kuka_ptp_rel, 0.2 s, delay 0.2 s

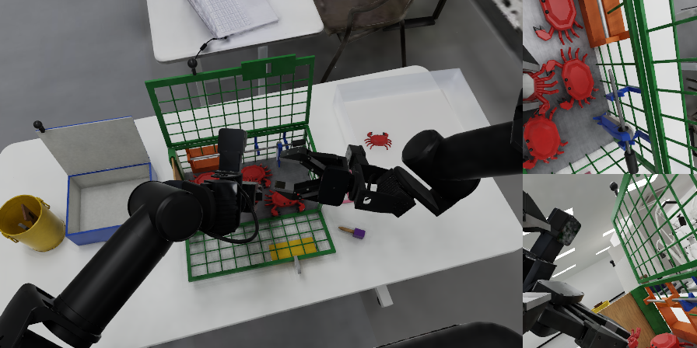R joints -91 -30 151 -76 171 44 59, 481 -60 220, 40 92 6, -45 25 -86, 59. L joints -46 24 -60 -85 90 48 43, 516 3 100, 47 -30 -83, -37 -92 12, 29. Camera 153 62 863, 46 -11 -88, -24 -97 0

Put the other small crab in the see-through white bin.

R: GRIP(59.8)
L: PTP_REL {A1 5.99, A2 7.03, A3 1.30, A4 -2.66, A5 -8.23, A6 -15.66, A7 -21.32}
L: GRIP(22.6)
